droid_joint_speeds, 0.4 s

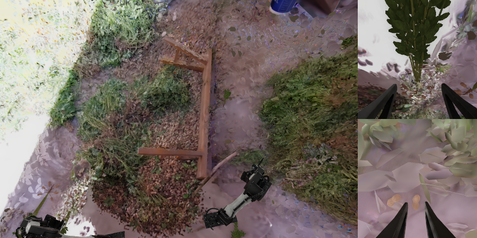R joints -55 130 58 -4 -3 -13, 223 -662 1, 17 -15 -97, -66 -75 0, 33. L joints 67 131 80 -41 8 -86, 175 706 59, 12 -8 -99, 46 89 -2, 85. Camera 70 -101 1520, 44 -8 -89, -18 -98 0

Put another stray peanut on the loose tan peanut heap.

[0.00, 0.00, -0.01, 0.02, 0.00, 0.01, 0.66, 0.00, 0.00, 0.00, 0.00, 0.00, 0.00, 0.10]
